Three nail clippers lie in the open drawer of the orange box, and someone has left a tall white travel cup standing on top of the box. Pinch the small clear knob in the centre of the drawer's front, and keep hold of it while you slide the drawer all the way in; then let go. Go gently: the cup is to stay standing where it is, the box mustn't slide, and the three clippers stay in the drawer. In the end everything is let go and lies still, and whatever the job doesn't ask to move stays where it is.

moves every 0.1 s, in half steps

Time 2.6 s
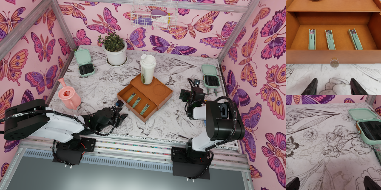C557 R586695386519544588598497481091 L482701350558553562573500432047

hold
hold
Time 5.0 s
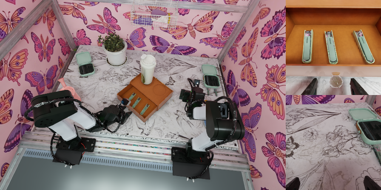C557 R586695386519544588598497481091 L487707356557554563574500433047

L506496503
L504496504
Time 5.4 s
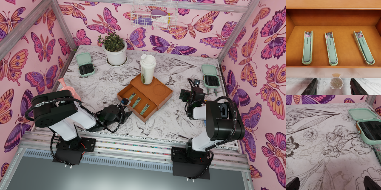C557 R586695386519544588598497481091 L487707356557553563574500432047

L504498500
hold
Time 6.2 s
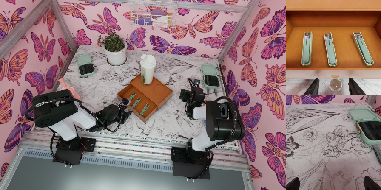C557 R586695386519544588598497481091 L488706356558553562573500432041

L500500500500500500492
L500500500500500500492
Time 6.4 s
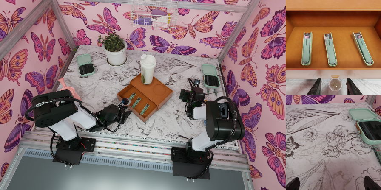C557 R586695386519544588598497481091 L488706356558553562573500432034

L500500500500500500492
L500500500500500500492
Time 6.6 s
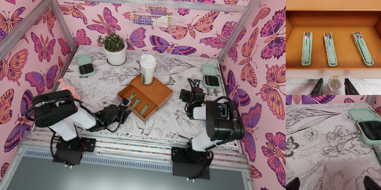C557 R586695386519544588598497481091 L488706356558553562573500432028

L500500500500500500492
L500500500500500500492
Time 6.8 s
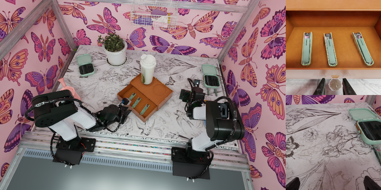C557 R586695386519544588598497481091 L488706356558553562573500432023

L500500500500500500492
L498500500500500500492
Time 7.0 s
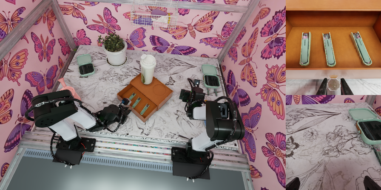C557 R586695386519544588598497481091 L488706356559553561573500431018

L496500502500498500492
L498500502500498500495
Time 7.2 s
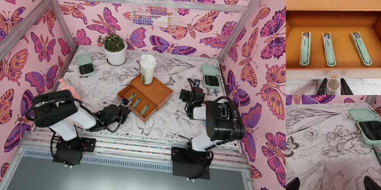C557 R586695386519544588598497481091 L488706356559553561573500431018

L496502502500498500495
L503500508500498500506
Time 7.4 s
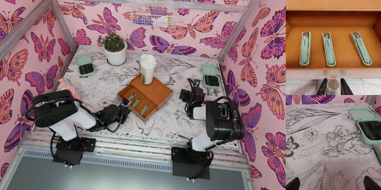C557 R586695386519544588598497481091 L488706356559553561573500431018

L510500515
L521500526
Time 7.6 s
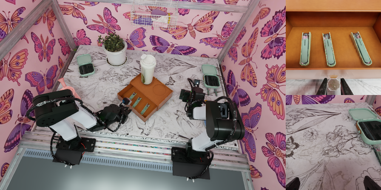C557 R586695386519544588598497481091 L489706357559553562573500431018

L528500533
L535500540
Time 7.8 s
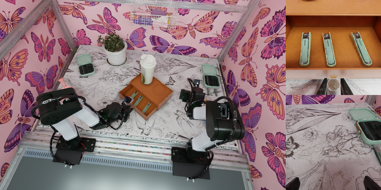C557 R586695386519544588598497481091 L492706360558553562573500431018

L537502544
L540502548
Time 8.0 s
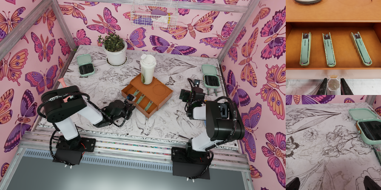C557 R586695386519544588598497481091 L496706364559552562573500432018

L540502548
L537502544
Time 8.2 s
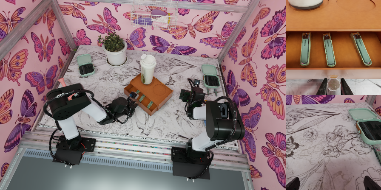C557 R586695386519544588598497481091 L499706367559552562573500432018

L533502539
L526502531
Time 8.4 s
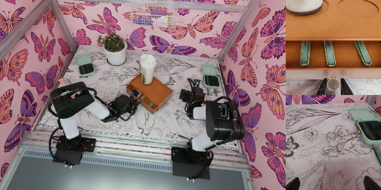C557 R586695386519544588598497481091 L502706370559552562573500432018

L521502526
L517504522
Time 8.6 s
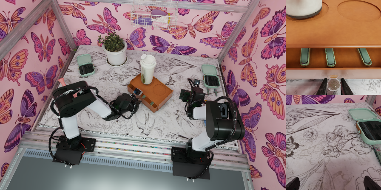C557 R586695386519544588598497481091 L504706372559552562573500432018

L514504519
L512504517
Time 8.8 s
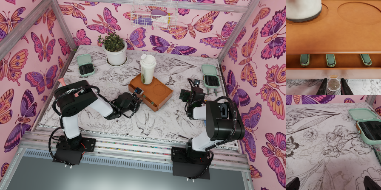C557 R586695386519544588598497481091 L505706374559552562573500432018

L508504513
L508504513
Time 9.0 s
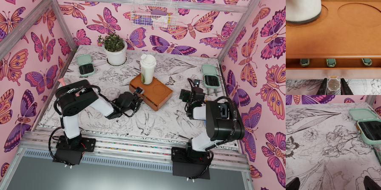C557 R586695386519544588598497481091 L506706375559552562573500432018

L510504513
L510504515
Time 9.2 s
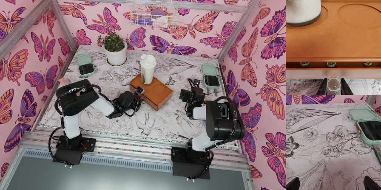C557 R586695386519544588598497481091 L507706376559552562573500432018

L505504511
L501504506
